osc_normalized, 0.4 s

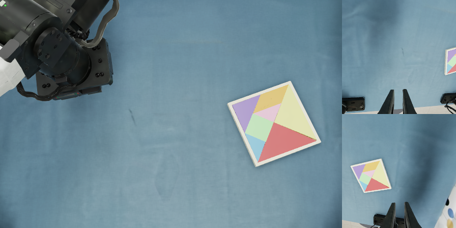R 312 -328 192, 9 11 -99, 12 -99 -10, 13. L 255 115 191, 10 -17 -98, 14 -97 18, 12. Camera 2 1 853, 30 -1 -96, 0 -100 1

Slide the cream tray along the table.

[0.051, 0.104, -0.333, 0.082, 0.315, 0.148, 1.00, -0.044, -0.655, -0.338, -0.167, 0.257, 0.120, 1.00]
